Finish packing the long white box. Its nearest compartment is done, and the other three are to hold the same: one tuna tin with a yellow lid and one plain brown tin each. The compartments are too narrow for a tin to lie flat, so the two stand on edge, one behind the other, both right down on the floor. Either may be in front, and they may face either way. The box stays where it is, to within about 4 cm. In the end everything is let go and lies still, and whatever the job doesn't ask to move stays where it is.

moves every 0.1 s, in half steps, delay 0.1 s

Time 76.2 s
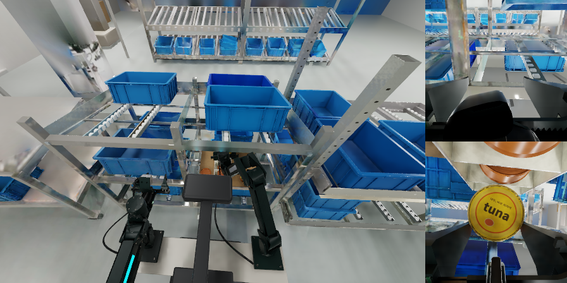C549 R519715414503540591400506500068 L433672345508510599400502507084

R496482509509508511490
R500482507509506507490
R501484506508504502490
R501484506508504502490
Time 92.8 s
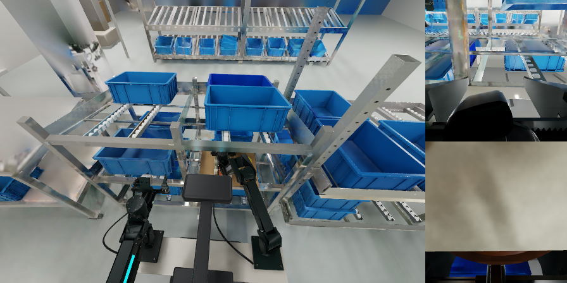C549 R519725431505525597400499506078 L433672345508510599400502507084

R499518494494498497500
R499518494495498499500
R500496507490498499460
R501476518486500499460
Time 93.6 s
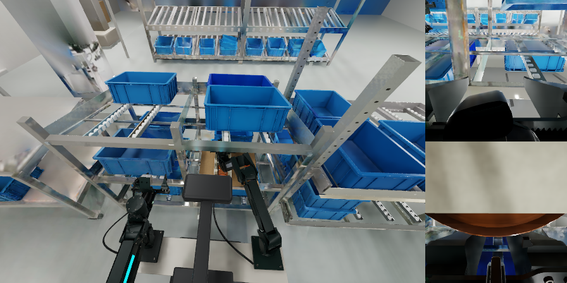C549 R519725433505535594400500505024 L433672345508510599400502507084

R504518491485500502500
R503510482482500501500
R501500478482500501500
R500498477482500501500
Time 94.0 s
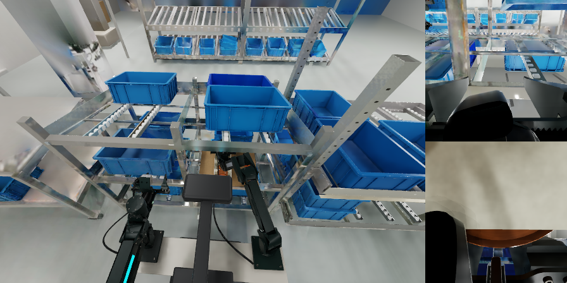C549 R519728431505544590400501505024 L433672345508510599400502507084

R499502475482500501500
R497502474480500502500
R497480474497500502500
R498460476510500501500
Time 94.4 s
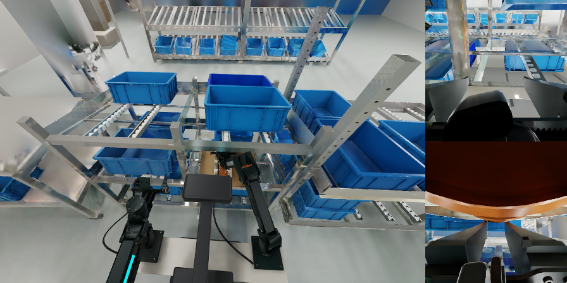C549 R519728426505553585400501506024 L433672345508510599400502507084

R498462489514500501500
R498472501509500499500
R502486503
R501492502
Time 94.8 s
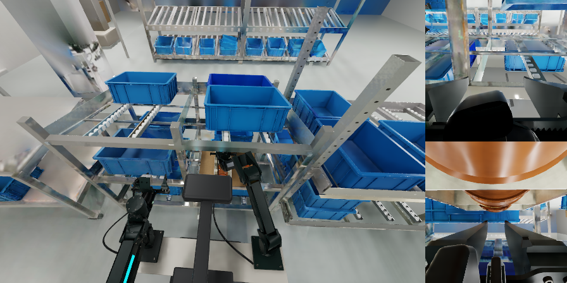C549 R519724424504549587400499506024 L433672345508510599400502507084

R501492502
R501492502
R501492502
R501494502
hold
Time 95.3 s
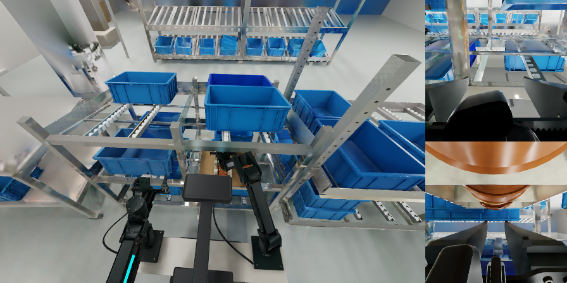C549 R519723424505549587400500506024 L433672345508510599400502507084

hold
hold
R513504486495510512540
R523508472491522524540
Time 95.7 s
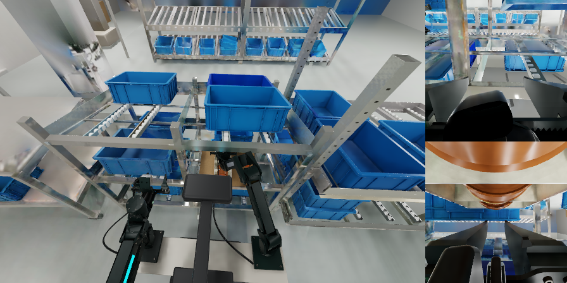C549 R519723423505549587400499506031 L433672345508510599400502507084

R532510463489530532540
R537512460487532533526
R539512459487532533514
R540512461487532533500
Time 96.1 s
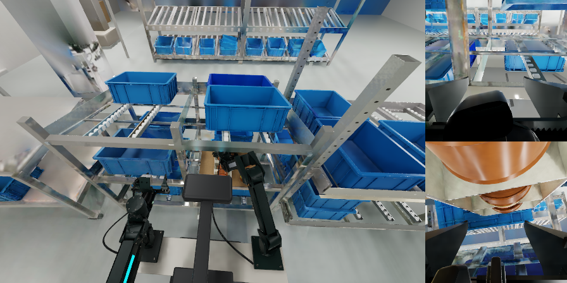C549 R524725417510556582404484523081 L433672345508510599400502507084

R537512460486532531500
R537514460486532531500
R534514459487532533500
R534514459485532534500
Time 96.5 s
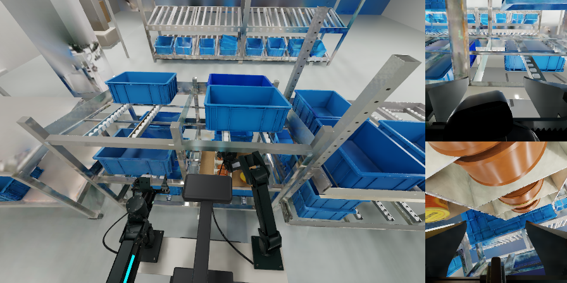C549 R531726409514565575415469543083 L433672345508510599400502507084

R532514460484532532500
R531514461484532532500
R530514460484532532500
R531514458484532532500
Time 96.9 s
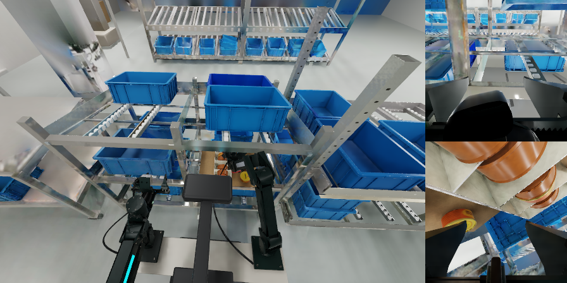C549 R536728402514574566433458561083 L433672345508510599400502507084

R531512461486532531500
R530514460485532530500
R530512460485532530500
R530512460483532531500
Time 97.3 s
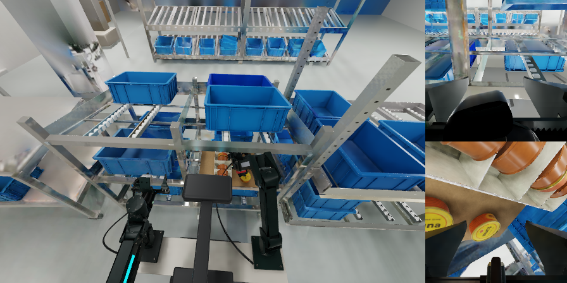C549 R542729395512581557454453576083 L433672345508510599400502507084

R528512461483534531500
R527512459483534531500
R527512459483532531500
R526510462483532531500
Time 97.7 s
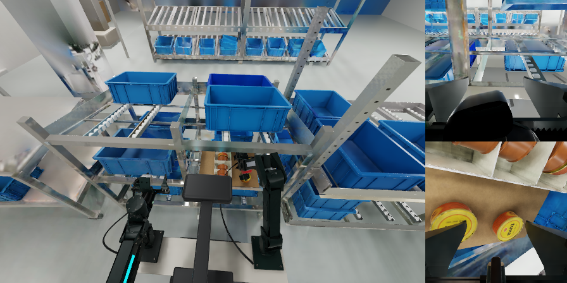C549 R546730389506588548480454587083 L433672345508510599400502507084

R525510464482532529500
R524512463482532529500
R524514463482532529500
R524514465482534529500
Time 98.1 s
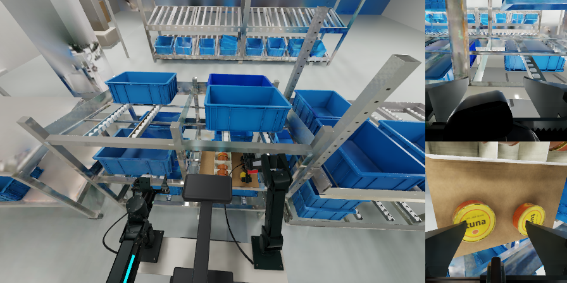C549 R551732383499592539505461592083 L433672345508510599400502507084

R521514469482534529500
R521516469482534529500
R521520472482532529500
R519524473482532529500
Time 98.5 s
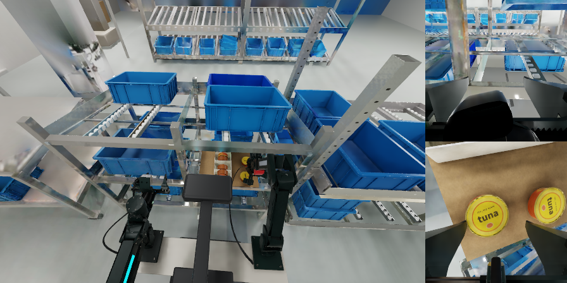C549 R555733379489594532530472591083 L433672345508510599400502507084

R510520478486522520500
R510516485489518516500
R509516488489518516500
R513518486487520517500
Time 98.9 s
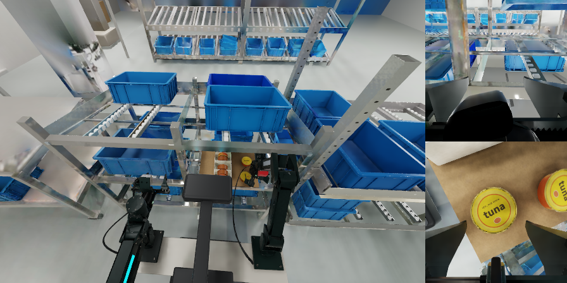C549 R558736376482594528545483587083 L433672345508510599400502507084

R508514486489516513500
R505514488487516514500
R504516491487518517500
R506518490485520518500
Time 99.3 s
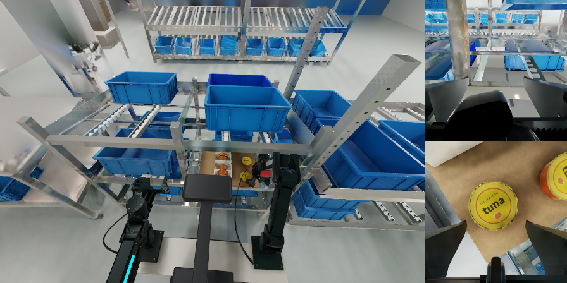C549 R560738376477594525555491583083 L433672345508510599400502507084

R505514488487516514500
R500508488493510509500
R497506490496504505500
R498504492495502503500
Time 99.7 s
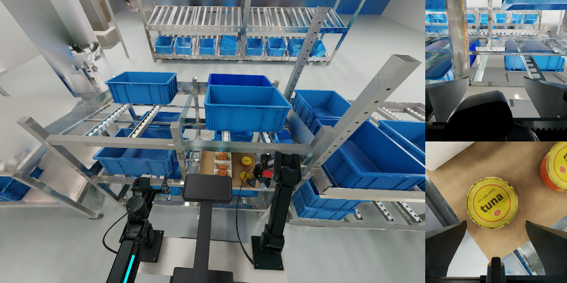C549 R560740375473593524561498579083 L433672345508510599400502507084

R498504492
R499504491
R500504493
R500502496
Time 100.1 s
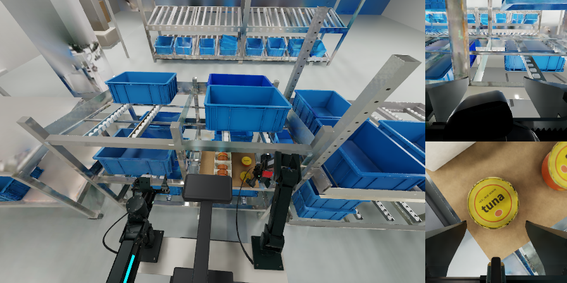C549 R560740375472593523562499579083 L433672345508510599400502507084

hold
hold
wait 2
R493506504
R488514507
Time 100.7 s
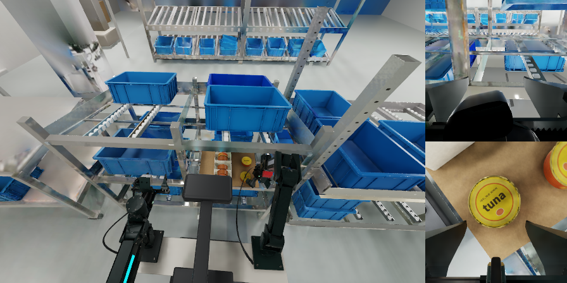C549 R560741374472593522562501578083 L433672345508510599400502507084

R483516510
R482516513
R488510512
R493506509
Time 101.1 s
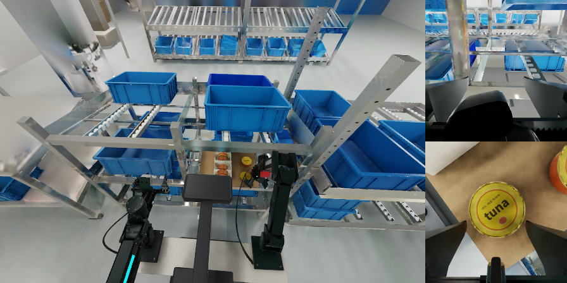C549 R557744375471593521562502578083 L433672345508510599400502507084

R497502506502500499463
R498502504502500499463
R498500501502500499477
R499500503502500499478
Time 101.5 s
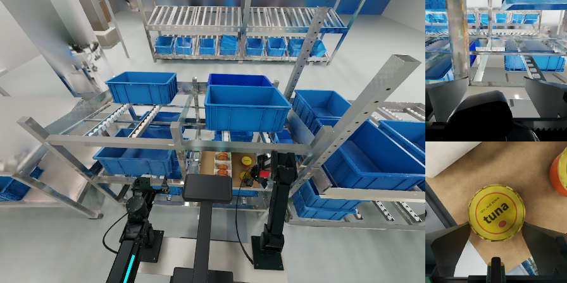C549 R557744376471593521562501578069 L433672345508510599400502507084

R498500501502500499478
R498500501502500499478
R498490501509500507490
R498478501514500515490
R504476507516492500490
R507474519518482480490
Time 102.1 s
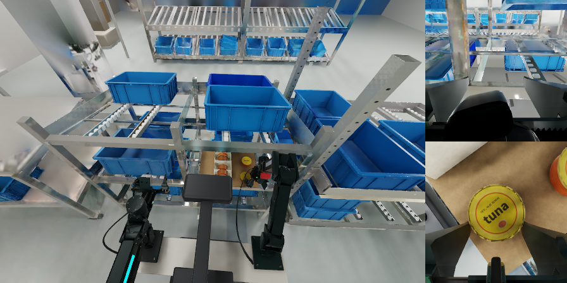C549 R557743375468591525563500578069 L433672345508510599400502507084

R502472527521476469490
R496472525520474467490
R495474526519476466490
R492472530519476466490
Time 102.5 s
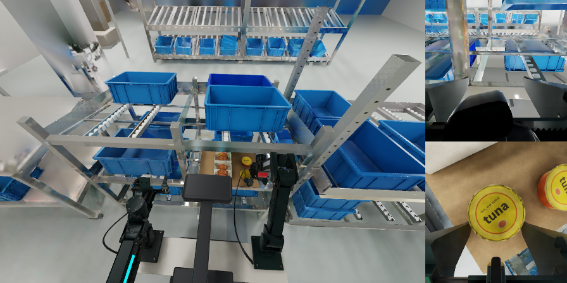C549 R557739379480593531550482585069 L433672345508510599400502507084

R492470535521476465490
R492468535521476465490
R493466536521476465490
R493466536521474465490
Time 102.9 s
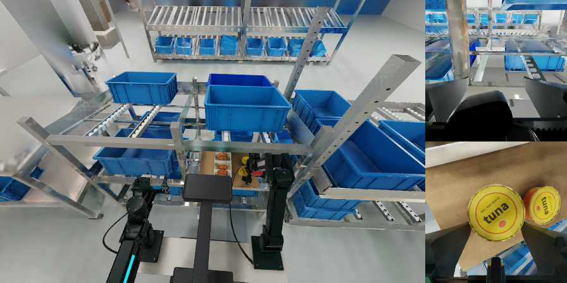C549 R554735384495592539531464588069 L433672345508510599400502507084

R493464539521474465490
R491464540521476465490
R489462541521476465490
R490458546523476464490
